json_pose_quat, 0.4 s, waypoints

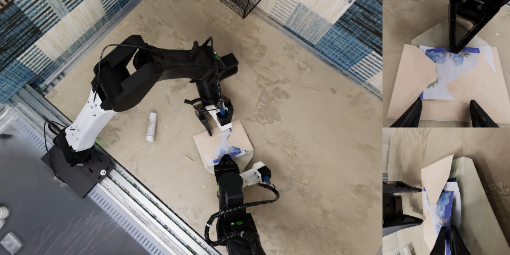R 269 -44 22, 63 44 -64, -34 -58 -74, 9. L 329 35 22, -38 -71 -59, -88 47 0, 60. Camera 142 -2 771, 17 14 -98, 64 -77 1
{"right": {"position": [0.269, -0.044, 0.022], "rotation": [0.345, -0.854, 0.299, -0.251], "gripper": 0.009}, "left": {"position": [0.329, 0.035, 0.022], "rotation": [0.388, 0.457, -0.766, 0.233], "gripper": 0.060}}

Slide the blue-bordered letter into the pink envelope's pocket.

{"right": {"position": [0.276, -0.035, 0.023], "rotation": [0.351, -0.851, 0.301, -0.249], "gripper": 0.006}, "left": {"position": [0.324, 0.036, 0.006], "rotation": [0.379, 0.454, -0.778, 0.212]}}
